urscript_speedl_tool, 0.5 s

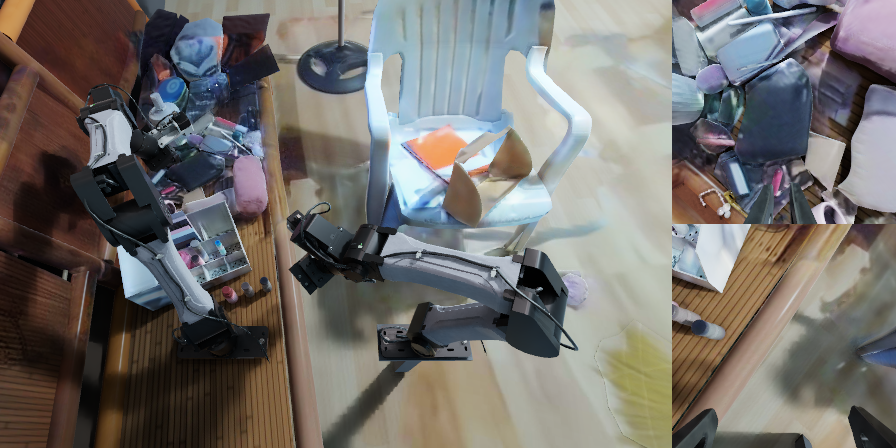R -47 715 321, -36 85 38, 71 -1 70, 91. L -424 710 605, 17 90 41, 67 19 -71, 13. Camera 856, 0 87 50, 100 0 0

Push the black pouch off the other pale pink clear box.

speedl(in_tool([0.000, 0.000, 0.000, 0.00, 0.00, 0.00]), a=5) # right
rq_move(1) # right
speedl(in_tool([-0.001, -0.099, 0.109, 0.05, 0.11, -0.21]), a=5) # left
rq_move(255) # left
